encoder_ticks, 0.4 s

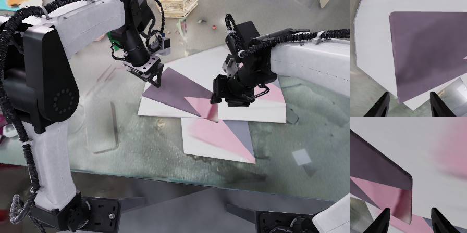R joints 24 112 76 -48 -14 24, 332 -90 44, 1 27 -96, 1 -96 -27, 54. L joints -14 132 109 -73 16 20, 394 131 49, -18 -23 -96, -53 -79 29, 54. Camera 71 9 556, 37 7 -93, 7 -100 -5
2318,3320,2916,1505,1891,2318,54,1884,3550,3284,1214,2226,2279,54

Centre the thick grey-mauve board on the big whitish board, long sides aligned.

2318,3325,2925,1514,1871,2319,55,1888,3555,3283,1238,2243,2295,55
